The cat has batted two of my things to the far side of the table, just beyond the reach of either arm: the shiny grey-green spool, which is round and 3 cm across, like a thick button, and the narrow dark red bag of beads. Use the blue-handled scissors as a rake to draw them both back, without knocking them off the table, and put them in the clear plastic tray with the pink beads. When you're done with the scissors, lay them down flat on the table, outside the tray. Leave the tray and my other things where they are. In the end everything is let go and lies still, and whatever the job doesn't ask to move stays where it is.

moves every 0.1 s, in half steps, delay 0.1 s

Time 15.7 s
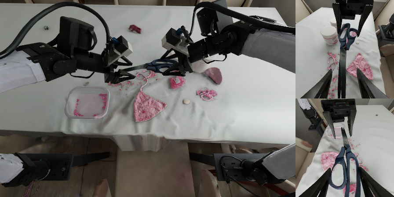C568 R511597321415553495494500600062 L484600319583554515520498402050

L498502504501498502491
L497502503
L497504503
L497504503
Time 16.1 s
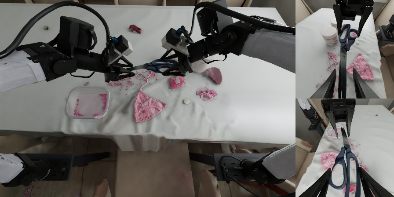C568 R511597321415553495494500600062 L484599319583554516520498402037

L497502503498498501464
L498502501498498501464
L499502498498500501484
L499502498498500501484
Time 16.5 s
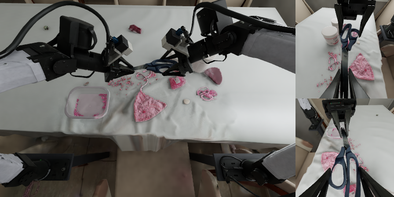C568 R511597321415553495494501600062 L484599320582554517521499402017

L499502498498500501484
hold
hold
hold
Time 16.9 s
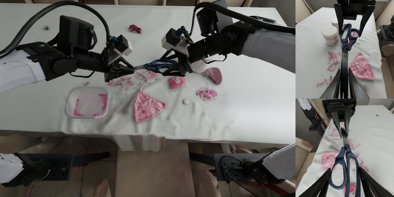C568 R511597321415553494494501600062 L484599320582554517521499402017

hold
R501500502500500500527
R501500502500500500527
R501500502500500500523
L501494502
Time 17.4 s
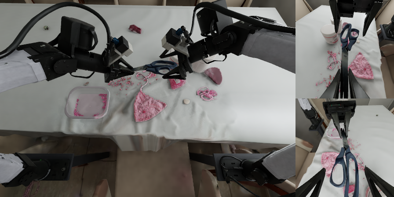C568 R511597321415553494494501600087 L483601319581556516521497402017

L503490500
L503492500
L503492500
L503492500
R524480501 L482484500498496494490
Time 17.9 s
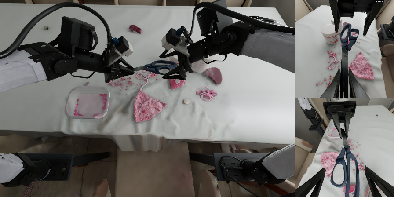C568 R511597321415553494494501600088 L483601320581556516521498402017

R548462501 L460478502494492490490
R564440504 L445472500488490486490
R550428513511498507500 L445472497488490489490
R552426503514510504500 L465472508483486483490
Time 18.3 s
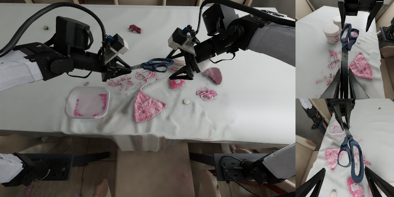C568 R519596321418556492496508600088 L478599322583553518526493404017

R562430490511522501500 L487480516478482477490
R555444485507522499500 L491492511476484481490
R566462486500532494500 L493508519468480480490
R574484485493540488500 L499516533464476478490
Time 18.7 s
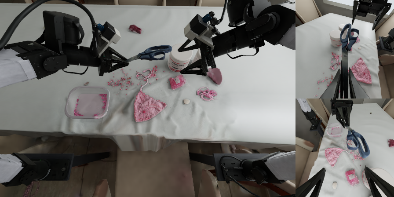C568 R526587319417555502503501600088 L479594325586545522531486406017

R563496488491536489500 L496524527466480484490
R569488489493540488500 L497538534459478485490
R576488485493544488500 L502530546460476481490
R566492489494536490500 L500522537469480485490
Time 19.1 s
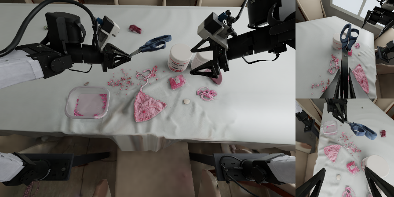C568 R535585317421560514520504598088 L481595330589538526538471412017

R571488488493540488500 L499518543465476483490
R580494483491544486500 L504504554468474477490
R567500483490538488500 L502502548475476482490
R572494483493540488500 L501508554470474483490
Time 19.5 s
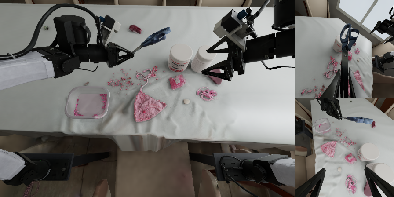C568 R547582315429565529541504591088 L483597336590533530543453423017

R581496481490544488500 L503504563468470480490
R568500484491538489500 L500502555476474484490
R572494483493540488500 L499506558472472482490
R580496480491544486500 L502504564469470479490
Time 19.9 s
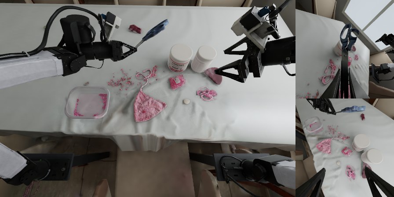C568 R556581313437568537555504584088 L485597342589529535545441433017

R570500483493538488500 L501504557476474484490
R572496483494540487500 L501506557473472484490
R583500480491546486500 L504504564470468480490
R570500483491538489500 L502500556477474482490
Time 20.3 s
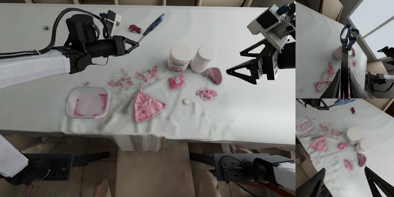C568 R567579310451574546571503570088 L487598350587525543546427449017

R545500491496526493500 L502504558473472481490
R522502495496514495500 L506506563472468479490
R516502494497510497500 L511504575468464475490
R513502494499508498500 L510506578464462473490
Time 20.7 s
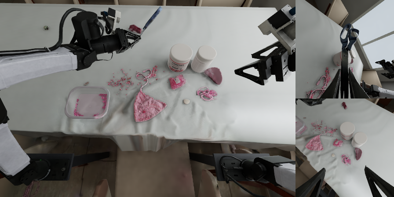C568 R571579309457576549577502564088 L489598357584523549544418463017

R512500495499506498500 L514506575464462470490
R509500495 L514506575464462470490
R506500495 L514506575463460471490
R503500497 L511508575463460471490
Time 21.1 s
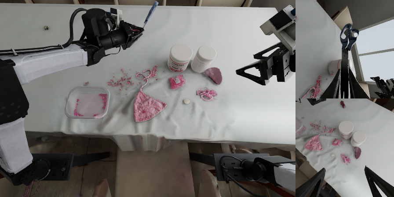C568 R573579309458576549578502562088 L493599368578521559535408485017

L509508576463460471490
L508510574464460470490
L505516571464460470490
L504520564464460470490
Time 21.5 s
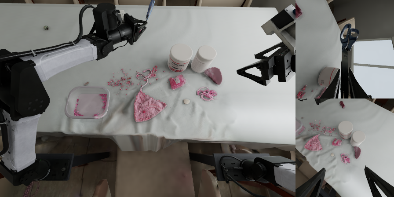C568 R573579309459576550579502562088 L496599378570522567522403508017

L503536560467462476490
L502546558469464479490
L499568545475474489490
L495582531480482498490
